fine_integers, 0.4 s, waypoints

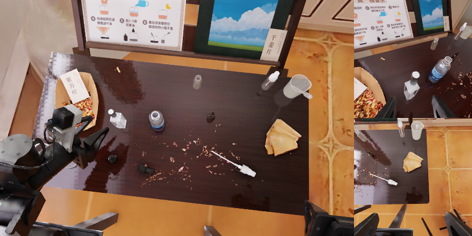R 178 -335 258, 56 2 -83, 1 -100 -1, 92. L 291 155 140, 77 -46 -43, -45 -88 14, 50. Camera 179 -53 760, 24 3 -97, 14 -99 0
17831,-33508,25827,-29878,-68,-9228,9200,29073,15461,13965,23457,-4555,14120,4973

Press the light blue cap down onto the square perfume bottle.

17832,-33506,25818,-29883,-86,-9224,9200,29477,15659,15145,28270,-3841,7404,5004
